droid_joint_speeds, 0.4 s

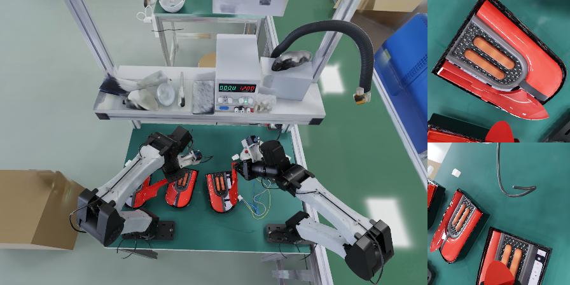R joints 35 58 40 -25 -21 24, 211 -56 180, 35 69 -63, 46 -71 -52, 19. L joints -30 74 63 -78 -2 31, 179 183 153, 4 2 -100, -87 -49 -4, 18. Camera -147 31 971, 50 1 -86, 2 -100 1

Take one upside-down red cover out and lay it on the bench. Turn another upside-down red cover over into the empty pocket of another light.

[-0.22, -0.16, -0.21, 0.41, -0.24, -0.07, 0.86, -0.70, 0.15, 0.15, -0.05, -0.09, -0.29, 0.87]
